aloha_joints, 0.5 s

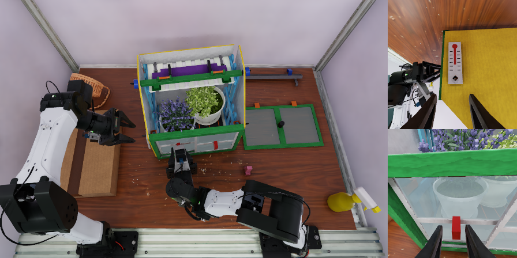R joints 69 116 51 48 59 17, 289 65 108, 97 17 -16, 17 -99 -4, 34. L joints 4 97 88 -79 42 -90, 317 210 197, 5 -67 -74, 100 5 1, 49. Camera 9 11 875, 42 0 -91, -2 -100 -1
[0.072, 1.693, 1.531, -1.385, 0.740, -1.565, 0.53, 1.207, 2.022, 0.887, 0.831, 1.024, 0.304, 0.37]

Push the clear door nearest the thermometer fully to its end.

[0.085, 1.693, 1.525, -1.368, 0.756, -1.573, 0.54, 1.204, 2.077, 0.956, 0.804, 1.041, 0.295, 0.37]
